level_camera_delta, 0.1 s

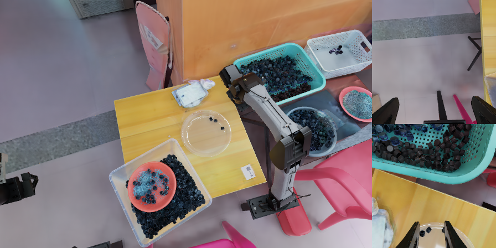R 239 830 457, 29 90 32, 58 10 -81, 33. L -515 694 92, -12 89 43, 97 0 25, 92. Camera 966, 0 92 39, 100 0 0

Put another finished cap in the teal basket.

R482540475494513498501 L500500500500500500500
